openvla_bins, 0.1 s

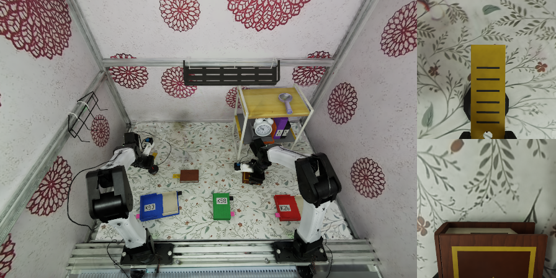R 223 198 956, -17 61 78, 13 -77 63, 66. L -302 126 939, 10 30 95, 97 17 -15, 23. Camera 880, 0 -64 -77

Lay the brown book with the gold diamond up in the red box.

128 128 125 127 128 128 151 128 128 128 128 128 128 32
